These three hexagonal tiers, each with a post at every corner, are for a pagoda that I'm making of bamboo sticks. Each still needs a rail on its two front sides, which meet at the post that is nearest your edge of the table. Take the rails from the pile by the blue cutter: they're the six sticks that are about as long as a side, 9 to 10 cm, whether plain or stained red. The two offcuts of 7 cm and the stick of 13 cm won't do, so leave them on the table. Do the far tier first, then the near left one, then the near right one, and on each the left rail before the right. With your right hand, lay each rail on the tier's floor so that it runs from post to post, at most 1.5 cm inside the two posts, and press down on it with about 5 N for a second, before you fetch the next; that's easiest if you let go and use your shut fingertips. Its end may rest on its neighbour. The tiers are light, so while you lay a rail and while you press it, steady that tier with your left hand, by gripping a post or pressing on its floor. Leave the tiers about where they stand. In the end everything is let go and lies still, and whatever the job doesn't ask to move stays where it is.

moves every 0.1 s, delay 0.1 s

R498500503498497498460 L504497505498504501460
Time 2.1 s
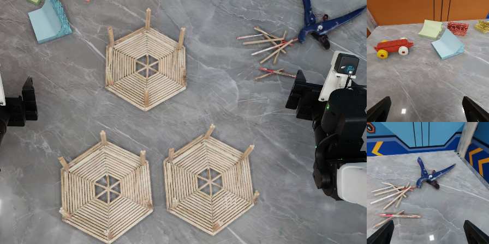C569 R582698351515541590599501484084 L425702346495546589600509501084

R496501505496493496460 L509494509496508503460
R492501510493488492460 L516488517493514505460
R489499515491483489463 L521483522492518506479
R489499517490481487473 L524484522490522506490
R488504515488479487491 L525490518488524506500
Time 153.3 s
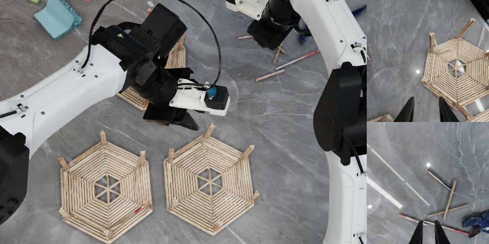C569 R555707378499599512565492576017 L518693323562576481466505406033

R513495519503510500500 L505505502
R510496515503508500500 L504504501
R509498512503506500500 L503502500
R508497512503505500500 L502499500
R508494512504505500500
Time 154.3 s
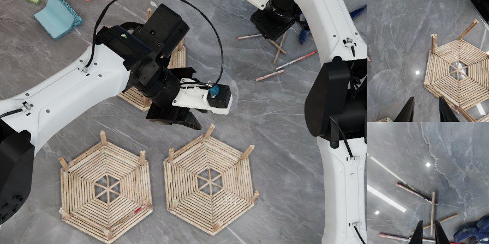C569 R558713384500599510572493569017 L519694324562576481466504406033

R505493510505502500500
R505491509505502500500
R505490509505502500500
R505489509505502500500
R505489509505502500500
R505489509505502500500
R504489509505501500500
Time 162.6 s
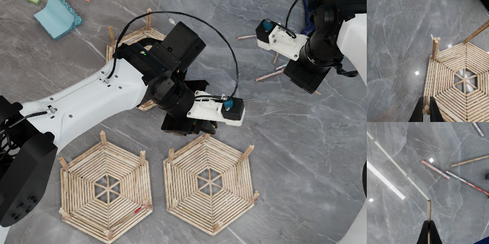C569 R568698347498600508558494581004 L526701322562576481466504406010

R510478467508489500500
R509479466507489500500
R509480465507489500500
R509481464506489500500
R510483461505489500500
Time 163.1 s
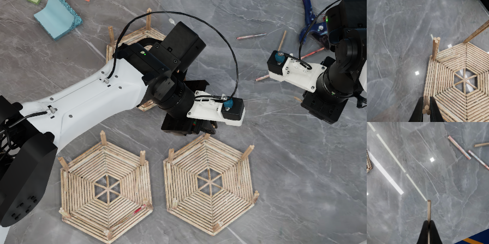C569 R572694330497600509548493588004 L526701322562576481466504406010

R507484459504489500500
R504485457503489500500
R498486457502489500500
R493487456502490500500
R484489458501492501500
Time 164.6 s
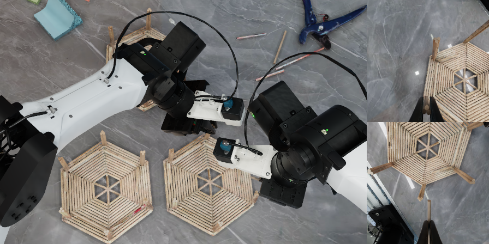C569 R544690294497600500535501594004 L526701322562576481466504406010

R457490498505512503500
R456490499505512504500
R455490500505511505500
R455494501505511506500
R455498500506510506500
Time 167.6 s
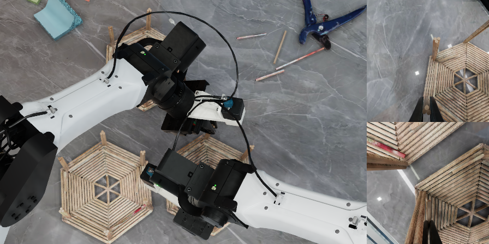C569 R516713288488599506548501587004 L526701322562576481466504406010

R499497501
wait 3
R502505499499500498500
R503509498498500496500
R504512497497500495500
R506515497497500494500
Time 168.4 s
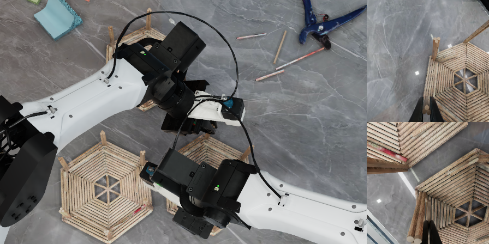C569 R516713288488599506548501587004 L526701322562576481466504406010

R506515497497500494500
R506514497497500494500
R505514497497500495500
R505513497497500495500
R504510498498500496500
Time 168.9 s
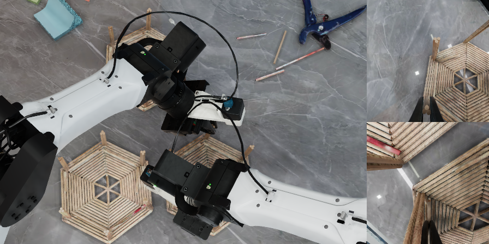C569 R517716287493600503549501587004 L526701322562576481466504406010

R503507498498500497500
R502506498
R502505498
R502505498498500498514
R502504499499500498509
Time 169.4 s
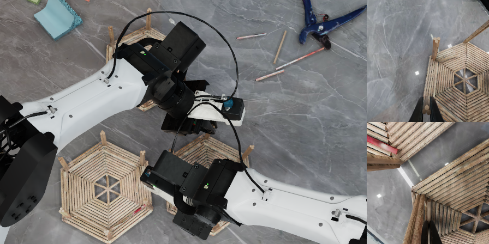C569 R517717287494600504549500587009 L526701322562576481466504406010

R501503499
R500503497
R501503497
R501503498
R501503498
R499495499500500501500
R496488500501500503500
R496485500501500504500
R495483500502500505500
R495484501502500505500
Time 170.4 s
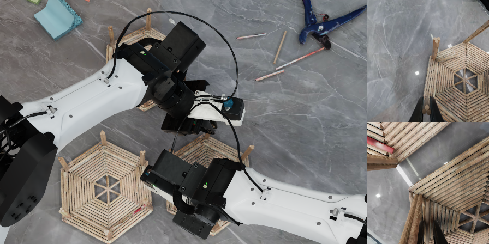C569 R517717287494600504549500587013 L526701322562576481466504406010

R494485501502500505500
R495487501502500504500
R496488501501500504500
R496488501501500504500
R496488501502500504500
R496489502502500503500
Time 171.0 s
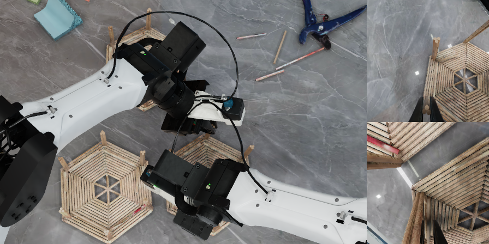C569 R517714287491599505548500587013 L526701322562576481466504406010

R497493501
R499501500499500499500
R501507499498500497500
R501507499
R502510499498500497487
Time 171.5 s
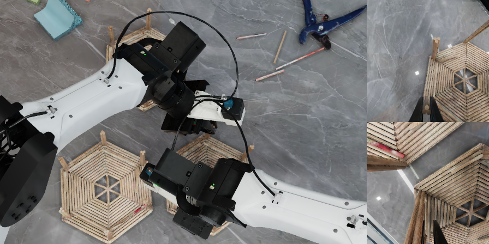C569 R516713287491599505548500587008 L526701322562576481466504406010

R503512498498500496487
R504512498498500496500
R505513497497500496500
R505512497498500496500
R505511497498500496500
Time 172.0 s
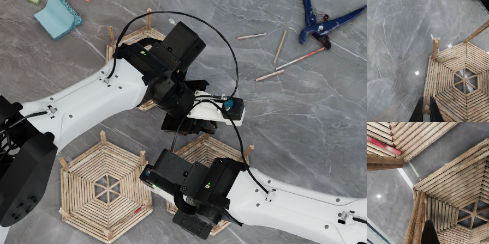C569 R517715287493600504548500587000 L526701322562576481466504406010

R505510498498500496500
R504509498498500497500
R504508498499500497500
R504507498
R504507498
R504507498
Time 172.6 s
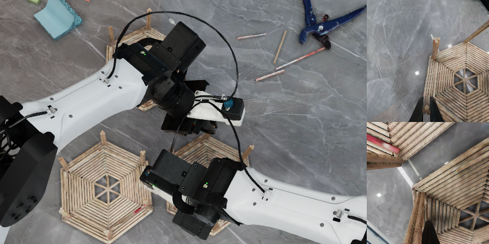C569 R517716287494600503548500588000 L526701322562576481466504406010

R505507498499500497500
R505507498
R505507498
R505507498
R505507498
R505507498
R505507498
R505507498
R505507498
R505507498
R505507498
R505507498
R505507498
R505507498
R505507498
R505507498
R501499500500500501500
R497491502502500504500
R495484503504500506500
R493478505505500509500
R494463504505500508500
R496453503504500506500
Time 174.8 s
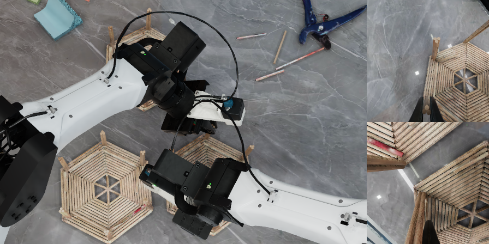C569 R516712287489599505548500588000 L526701322562576481466504406010

R499441502502500503500
R501433501
R515441498500503501517
R529452496499506499517
R544471493497510498513
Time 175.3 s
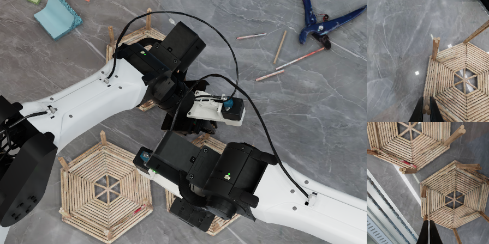C569 R517690288485599508551501586017 L526701322562576481466504406010

R549482495497513499500
R550491496497514500500
R551498494497514500500
R549501495497513500500
R547501496498513501500
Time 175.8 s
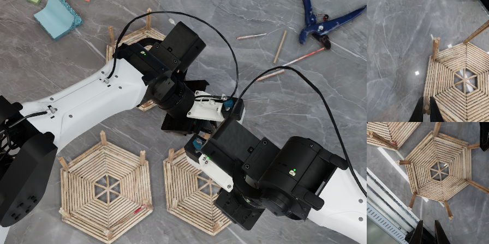C569 R537687289488599508567502574017 L526701322562576481466504406010

R545501500498513502500
R544501502498513502500
R542503508498512502500
R539504512498512502500
R533506520498511502500
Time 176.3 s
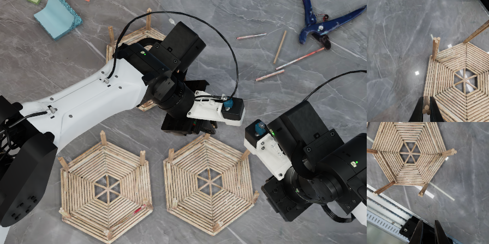C569 R554689293489599508583505556017 L526701322562576481466504406010

R527506526499511502500
R519507534499510502500
R513505541502510502500
R506502549505510503500
R503500553506510503500
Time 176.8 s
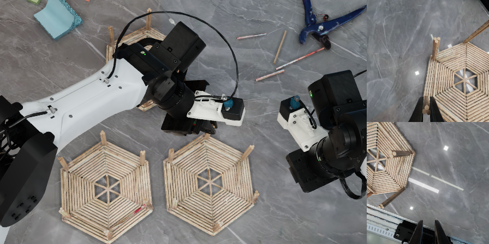C569 R564694305491600502592508537017 L526701322562576481466504406010

R502500554506512503500
R502500554506513503500
R502500553506514502500
R503500553505514502500
R503500553505515502500
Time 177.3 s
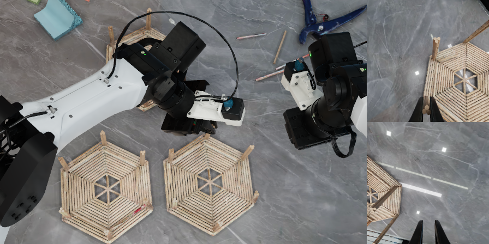C569 R564697323491599504597508523017 L526701322562576481466504406010

R505501552504516502500
R505501551504516502500
R505501551504516501500
R506501551503516501500
R507501550503516501500
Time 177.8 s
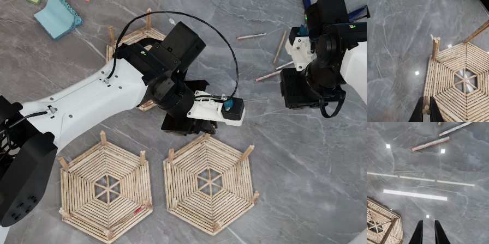C569 R564700342490599506599509505017 L526701322562576481466504406010

R508501549502516500500
R509502546502516500500
R509502545501516500500
R510503543500516500500
R511503542499516500500
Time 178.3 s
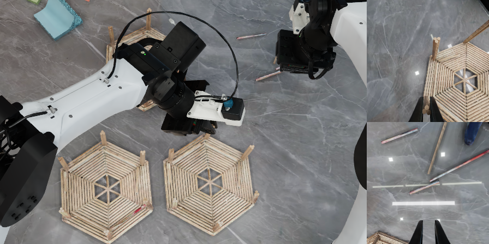C569 R565703362490599509599511487017 L526701322562576481466504406010

R512504541499516500500
R511504537498516499500
R511504532498515499500
R510503523497512499500
R510506515497510499500
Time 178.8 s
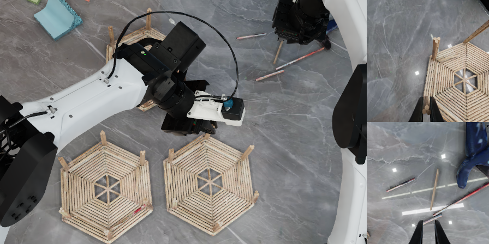C569 R565706378491599511595512472017 L526701322562576481466504406010

R510508510497508499500
R510509507498507499500
R509508508498506499500
R509506507499505499500
R509503507500504498500
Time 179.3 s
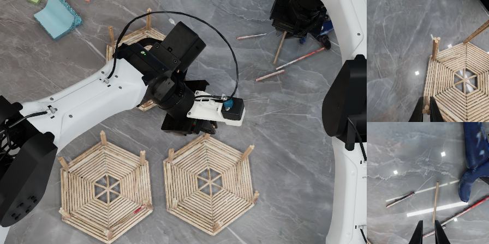C569 R566710381491599509593511466017 L526701322562576481466504406010

R509504502500503498500
R509505502500503498500
R508507503
R508509504
R508509503
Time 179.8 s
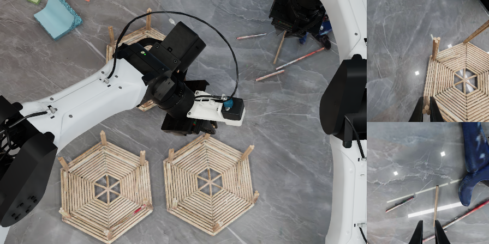C569 R566710381492599508593511464017 L526701322562576481466504406010

R508509502
R508507502
R508504503
R508503503
R508503503
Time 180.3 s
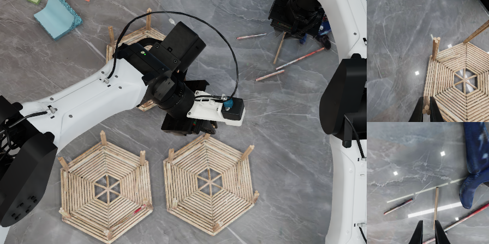C569 R566712381492599508593511464017 L526701322562576481466504406010

R507503503
R505503502
R502502501
hold
hold
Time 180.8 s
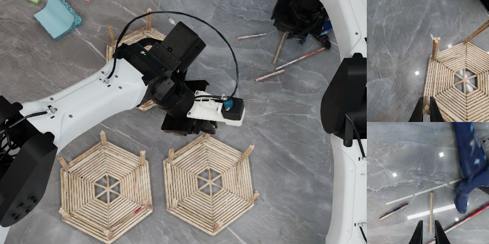C569 R568713382493599509592510463017 L526701322562576481466504406010

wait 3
R499504499499500501500
R499508498498499501500
R499512497497499501500
R499515497496500501500
R499515497496500501500
R499512497497499501500
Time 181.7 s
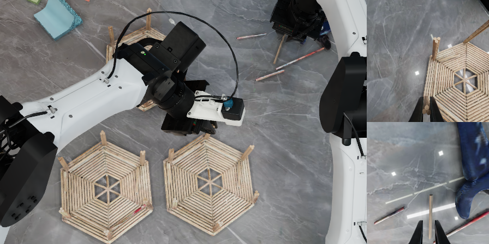C569 R568717381493600505592508463017 L526701322562576481466504406010

R499505498
R499503499499500501500
R499505498
R499504499
R499506498498499501500
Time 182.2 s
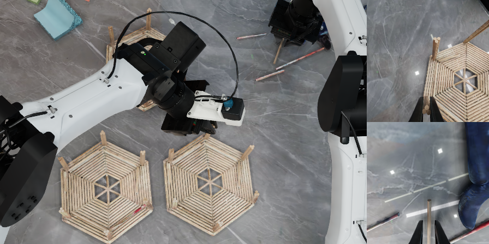C569 R568720380494600504592507463017 L526701322562576481466504406010

R499506498
R499505498
R499505498
R499505498
R499505498
R499505498498500501495
R499505498498500501495
R499505499498500500495
R498505499499499500495
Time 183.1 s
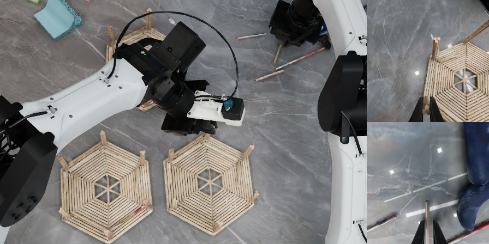C569 R569720380494600503592507462010 L526701322562576481466504406010

R498505499499499500495
R498504499499499501495
R498504499499500501495
R498504500
R498504500
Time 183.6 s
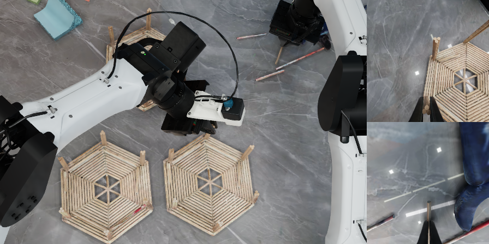C569 R569720380494600503592507462004 L526701322562576481466504406010

R498504500
R499504500500500501508
R499504499
R499504499
R498504498
R499504498
R499504498
R499504498
R499504498
R499504498
R499504498
R499504498
R498504498
R499504498
R499495500501500500500
R499485502503500500500
R498474505506500500500
R498463507508500500500
R499449506509499500500
R499434505510499501500
R500426495511493500500
R503425483510487499500
R506435467508481498500
R507444465510476498500
R508454464510473498500
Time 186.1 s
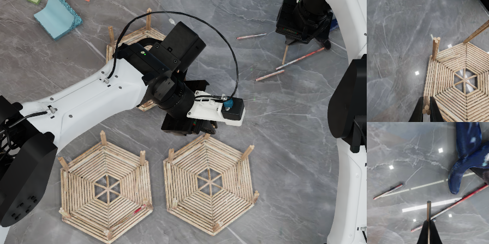C569 R569707371492600502597508477004 L526701322562576481466504406010

R510459468511472498500
R510460471512472498500
R510461469512471498500
R509461468511471498500
R509462467511471498500
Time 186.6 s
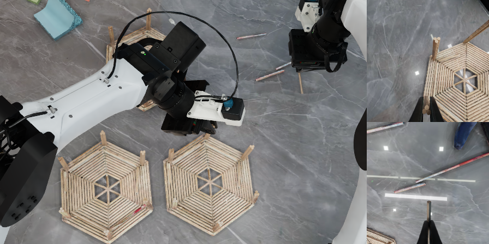C569 R572703353491600500599509513004 L526701322562576481466504406010

R509463466511471498500
R509466463510470498500
R509466463509470498500
R509468463509470498500
R510470461508470498500
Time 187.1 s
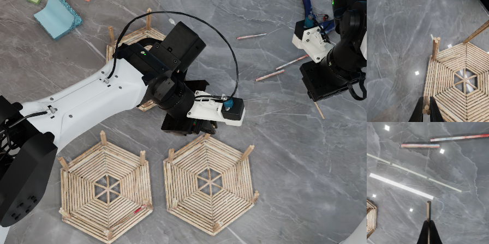C569 R575698337491600500588508547004 L526701322562576481466504406010

R510471458507470497500
R508472458507470497500
R506473457506470497500
R502475457505470497500
R500477458504470497500
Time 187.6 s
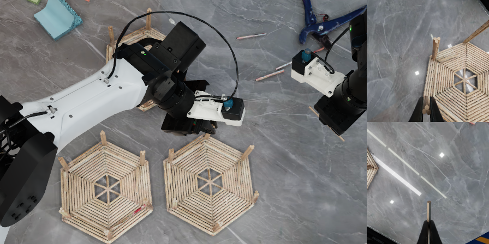C569 R577695324492600500569505573004 L526701322562576481466504406010

R495479459504470497500
R491481460504470497500
R486482462503470497500
R482482464503470497500
R479484466503471497500
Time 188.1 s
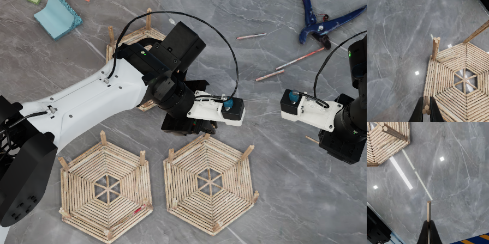C569 R572692312492600499538503592004 L526701322562576481466504406010

R477485467503472498500
R473486469503473498500
R470486472503473498500
R467487474502474498500
R467488475502475499500
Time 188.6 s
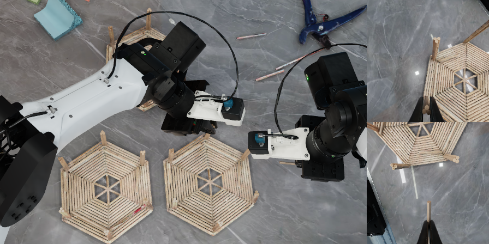C569 R555690301494600497496503600004 L526701322562576481466504406010

R467488477503476499500
R467488478503476500500
R467487480503476500500
R466487483504477500500
R465488485505477501500
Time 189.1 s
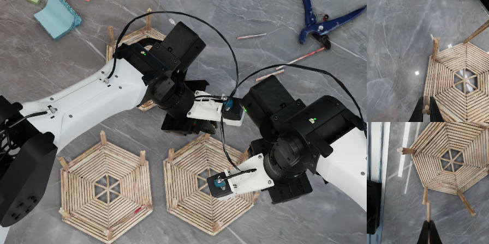C569 R541691293496600494465504593004 L526701322562576481466504406010

R465490486505477502500
R473503492507482504500
R479514497509487507500
R489523501510494508500
R494524503510497508500
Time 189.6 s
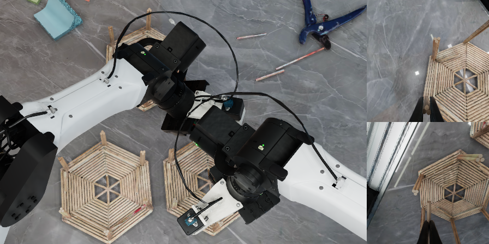C569 R531701286498600494444504583004 L526701322562576481466504406010

R493513507510499509500
R492507509510499510500
R492503509510500509500
R494502507509500508500
R494499506508500507500
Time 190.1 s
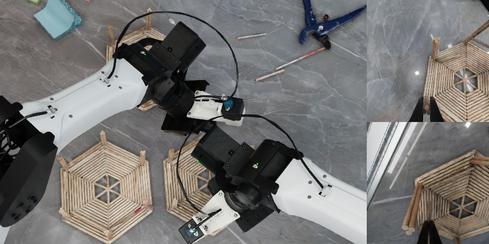C569 R531709286494600497443499582004 L526701322562576481466504406010

R494496506508500507500
R495493506507500506500
R496493505506500505500
R497493504506500505500
R499495502505500504500
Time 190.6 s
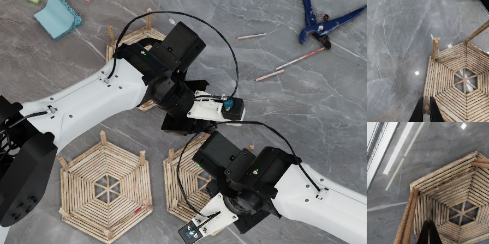C569 R529712287491600500443495582004 L526701322562576481466504406010

R499496502505500503500
R498493503505500503500
R498490503505500504500
R499490503504501503500
R500490503504501503500
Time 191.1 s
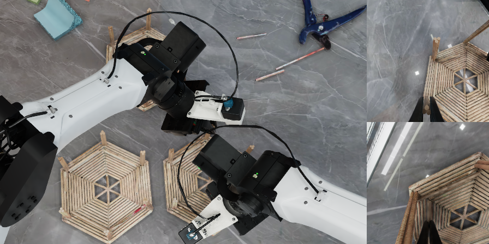C569 R529714287490600500443494582004 L526701322562576481466504406010

R499489503504501503500
R499489503504501503500
R500490502504501502500
R500492502
R501497500
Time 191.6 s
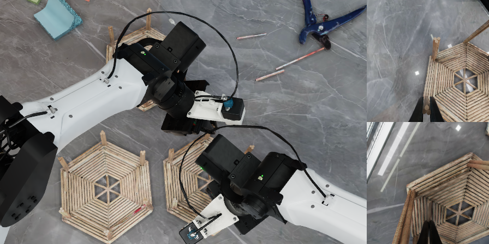C569 R529711288487599504443489581004 L526701322562576481466504406010

R502499499
hold
hold
hold
hold
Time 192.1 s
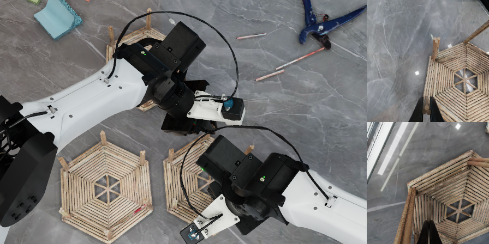C569 R530711287488599504443490582004 L526701322562576481466504406010

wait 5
R500503499499499499500
R501507498497499497500
R502511497496499496500
R504514497495500495500
R504513496495500495500
R504512496495500495500
R503511497496500496500
